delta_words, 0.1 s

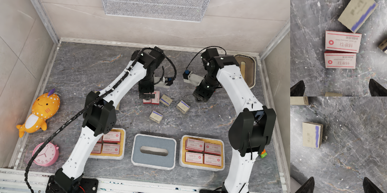R 272 809 422, -2 100 3, 59 -2 81, 73. L 26 834 459, 6 99 9, 4 8 -100, 93. Camera 917, 2 89 45, 100 -2 0

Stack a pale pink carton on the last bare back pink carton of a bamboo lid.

R down 2 tipaway 0 open 1 L down 5 tipnear 1 open 1
